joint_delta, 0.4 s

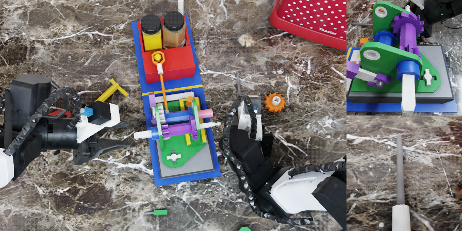R joints 43 98 21 37 37 27, 307 -153 13, 85 -3 -53, -3 -100 1, 29. L joints -14 75 36 -13 54 48, 241 102 126, 14 -88 -45, -99 -15 0, 38. Camera 1 -2 853, 36 1 -93, 0 -100 -1

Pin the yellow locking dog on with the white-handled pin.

R499503503503497499496 L500499500500500500501
